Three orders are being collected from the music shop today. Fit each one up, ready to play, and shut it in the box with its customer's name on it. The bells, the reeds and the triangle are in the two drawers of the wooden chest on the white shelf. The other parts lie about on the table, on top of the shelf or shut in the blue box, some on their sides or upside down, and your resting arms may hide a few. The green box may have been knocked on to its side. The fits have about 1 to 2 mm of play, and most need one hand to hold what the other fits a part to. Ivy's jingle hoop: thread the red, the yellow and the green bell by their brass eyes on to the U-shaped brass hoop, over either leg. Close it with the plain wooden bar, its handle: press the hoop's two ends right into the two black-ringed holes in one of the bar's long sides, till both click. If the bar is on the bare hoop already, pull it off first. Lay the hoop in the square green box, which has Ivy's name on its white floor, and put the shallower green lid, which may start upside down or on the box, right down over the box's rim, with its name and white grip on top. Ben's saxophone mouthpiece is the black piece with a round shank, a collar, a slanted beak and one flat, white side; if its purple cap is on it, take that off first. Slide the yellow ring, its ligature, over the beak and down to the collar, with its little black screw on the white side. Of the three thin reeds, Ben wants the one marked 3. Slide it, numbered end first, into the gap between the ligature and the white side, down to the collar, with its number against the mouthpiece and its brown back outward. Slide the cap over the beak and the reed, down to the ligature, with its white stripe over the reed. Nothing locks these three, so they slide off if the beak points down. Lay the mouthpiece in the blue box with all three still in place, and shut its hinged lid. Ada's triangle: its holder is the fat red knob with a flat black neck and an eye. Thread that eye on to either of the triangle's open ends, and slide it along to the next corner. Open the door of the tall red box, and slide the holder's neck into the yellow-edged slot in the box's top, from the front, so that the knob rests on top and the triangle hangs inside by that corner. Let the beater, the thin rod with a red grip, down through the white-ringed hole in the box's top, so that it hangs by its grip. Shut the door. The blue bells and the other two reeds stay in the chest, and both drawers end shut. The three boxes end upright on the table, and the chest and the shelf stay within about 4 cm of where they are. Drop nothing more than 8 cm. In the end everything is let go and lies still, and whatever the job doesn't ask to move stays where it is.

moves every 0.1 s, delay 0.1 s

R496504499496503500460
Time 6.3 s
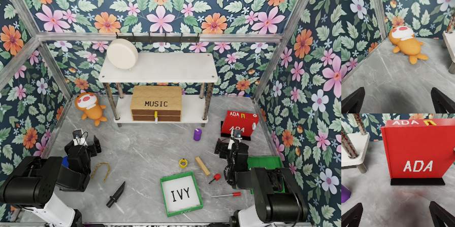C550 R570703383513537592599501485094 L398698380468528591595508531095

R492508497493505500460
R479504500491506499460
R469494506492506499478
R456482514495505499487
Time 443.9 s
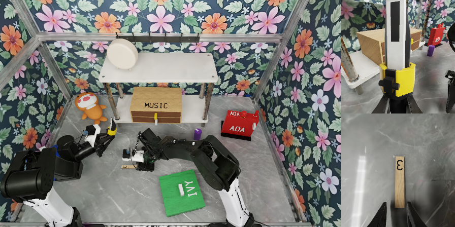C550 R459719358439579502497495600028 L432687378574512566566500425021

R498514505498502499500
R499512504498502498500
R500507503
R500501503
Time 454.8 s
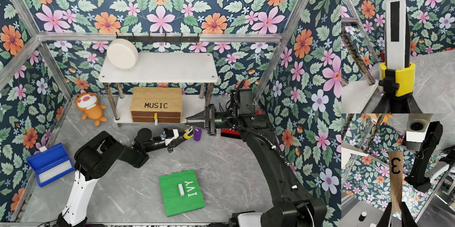C550 R510636360406531516502550413014 L515685377597496525525531408021

R501536518497508496500
R501535519498508495500
R502527517499508495500
R502527517498507495500
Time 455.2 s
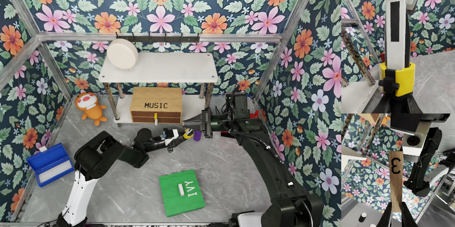C550 R508642361406531516502550413014 L515685377597496525525532408021

R503529516497507495500
R502532516496507495500
R503531515495507495500
R503529514495507495500
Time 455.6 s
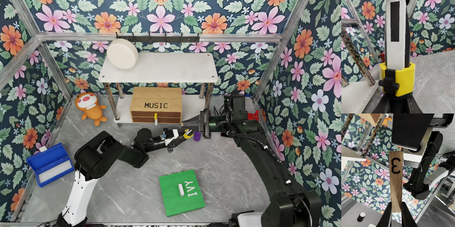C550 R507645362406531516502551414014 L515685377597496525525532408021

R504528513494507495500
R504530512493507495500
R504532512493507495500
R504529511493507495500
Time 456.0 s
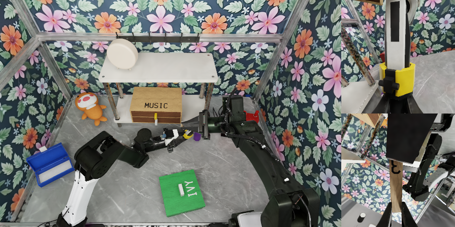C550 R507647362406531516502550413014 L515685377597496525525532408021

R504526511494507495500
R504522511495507495500
R505522511495507495500
R505523511495507495500
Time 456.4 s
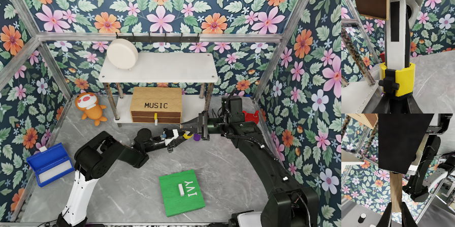C550 R507648362406531515503549413014 L515685377597496525525532408021

R505523511495507495500
R505520510495507495500
R504512508497505496500
R503505505500504498500
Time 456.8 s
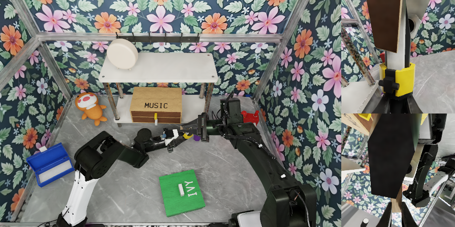C550 R507653364408535517501545411014 L515685377597496525525532408021

R502502502
hold
R501497500
R500496499
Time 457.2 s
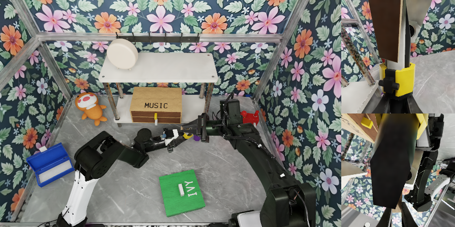C550 R508655365409537520499544410014 L515685377597496525525532408021

R500496499
R500496499
R500497498
R500497498
R499497498
R500498498
R500499499
hold
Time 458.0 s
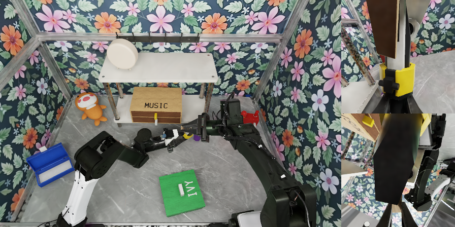C550 R508654365409537520499546411014 L515685377597496525525532408021

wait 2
R501502499499499499500
R503504500
R505506500499499497500
R506506500499499497500
R508506501498500497500
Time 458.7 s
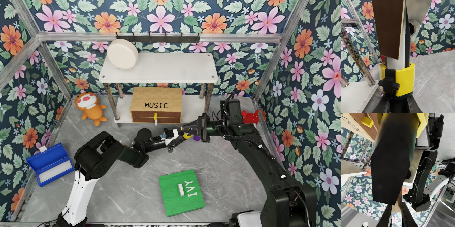C550 R508655364409538519500546411014 L515685377597496525525532408021

R509503502
R508501503
R508499503
R510500503
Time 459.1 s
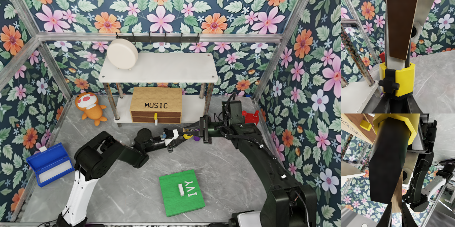C550 R510656364410539519501545411014 L515685377597496524524532408021

R511500504
R512501505
R514501506 L498500502
R514502507 L498500503
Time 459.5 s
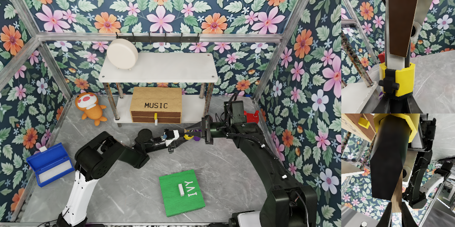C550 R511655362409538517502545411014 L516685376597496523524532408021

R515502508499502498500 L498500503
R515503508499502498500 L498500503
R514503508499503497500 L498500503
R514504509500504497500 L498500502
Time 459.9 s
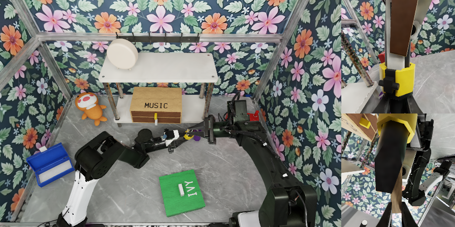C550 R514655362408537516503545411014 L516685376597496524524532408021

R515504511500504497500 L499500502
R515504512499505497500
R513504511499504497500
R510504510499504496500
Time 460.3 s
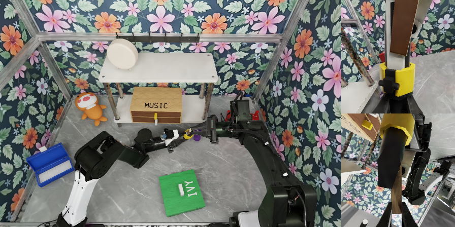C550 R516655363408536517502546411014 L515685377597496524524531408021

R508504509500504496500
R507503509499503497500
R507503509499503497500 L501500498
R507503509499503497500 L501500498
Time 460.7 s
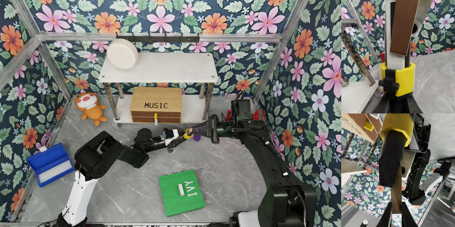C550 R517655363409537517501545411014 L515685377597496525525531408021

R506504508500503497500 L501500498
R504504506500503497500 L501500498
R503504504500502498500 L501500497
R502503503 L501499497
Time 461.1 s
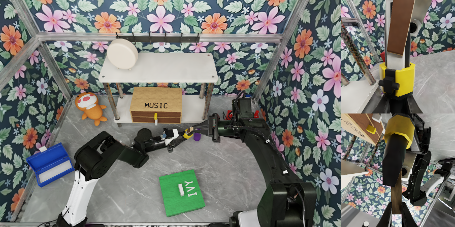C550 R518655365409538519501545411014 L515685377597496526526531408021

R501502502 L501499498
R501502502 L501498498
L501498498
L501498498
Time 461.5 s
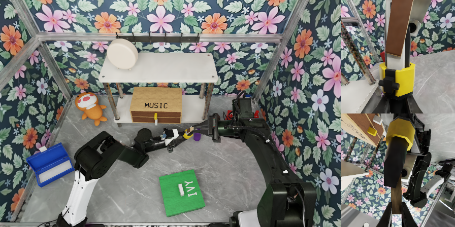C550 R518655365410539519500545411014 L515686377597496525525531408021

L501498498
L501498499
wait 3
R498501501500502498500
R496502502500504496500
R494501501500503496500
R492501498500502497500
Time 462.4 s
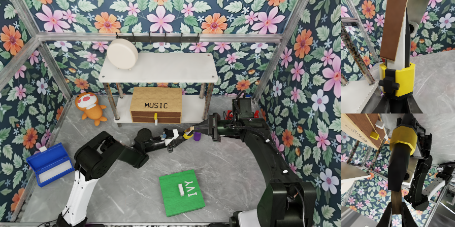C550 R519656367412541522499545411014 L515686377597496525525531408021

R492501494
R493501492
R494501491
R494500491
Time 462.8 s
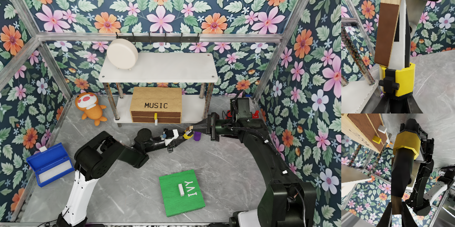C550 R518657368413544524498546411014 L515686377597496525525531408021

R494500491498497501500
R494500491498497501500
R494500490498497501500
R495500491498498501500
R496500492
R497500493
